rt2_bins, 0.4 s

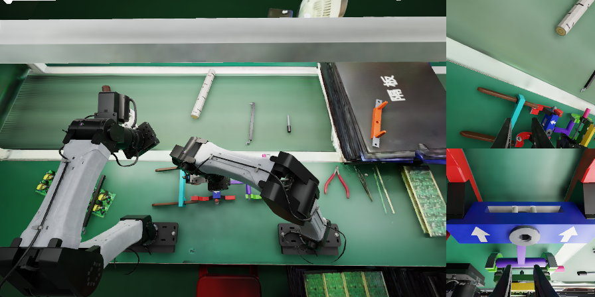R 175 3 76, 2 -37 -93, 100 4 0, 25. L 268 239 179, 32 -19 -93, 44 -84 32, 23. Camera 3 5 773, 38 2 -92, 1 -100 -2

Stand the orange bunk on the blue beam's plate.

0 126 109 136 135 118 106 121 128 128 128 128 128 128 190
